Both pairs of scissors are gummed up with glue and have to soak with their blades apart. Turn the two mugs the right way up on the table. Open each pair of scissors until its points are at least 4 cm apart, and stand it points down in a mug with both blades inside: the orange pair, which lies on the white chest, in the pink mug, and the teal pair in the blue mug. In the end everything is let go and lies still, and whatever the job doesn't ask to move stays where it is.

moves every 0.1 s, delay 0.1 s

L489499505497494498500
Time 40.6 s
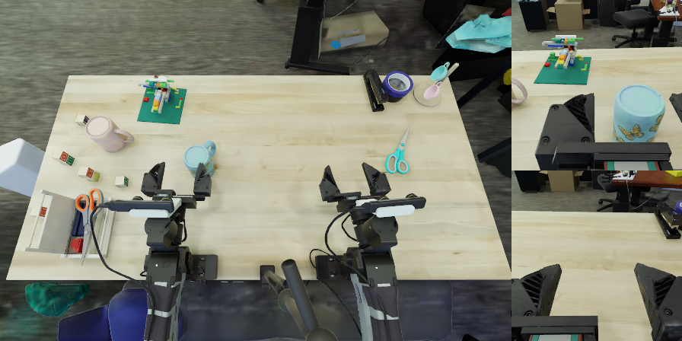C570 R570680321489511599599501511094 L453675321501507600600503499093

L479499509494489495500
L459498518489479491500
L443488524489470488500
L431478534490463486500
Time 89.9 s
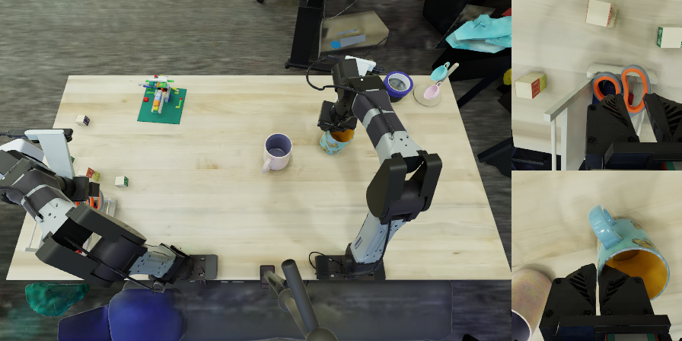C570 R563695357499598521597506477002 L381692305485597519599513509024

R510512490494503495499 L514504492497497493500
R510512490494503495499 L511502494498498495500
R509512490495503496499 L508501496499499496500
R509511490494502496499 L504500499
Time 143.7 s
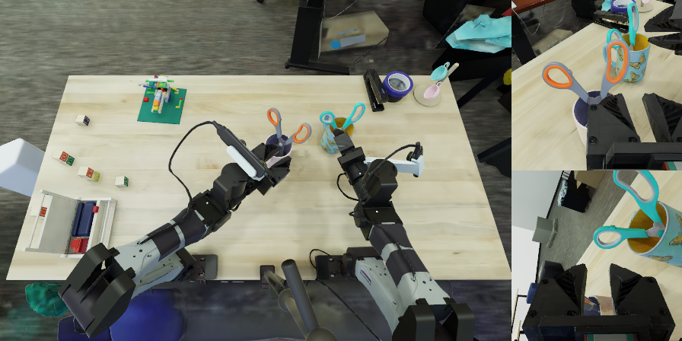C570 R563673344481522596548587489027 L526667326570524568568508427022

hold
hold
hold
hold
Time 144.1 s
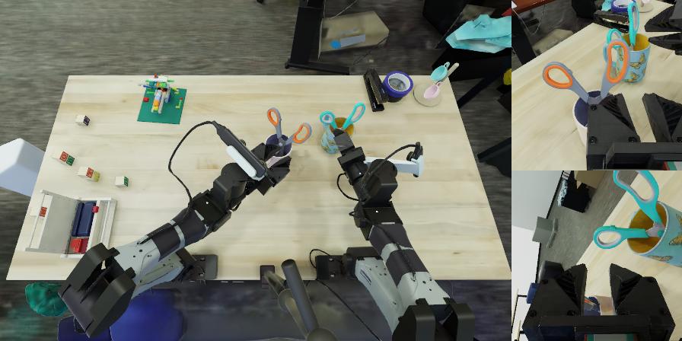C570 R563673344481522596548587489027 L526667326570524568568508427022

done
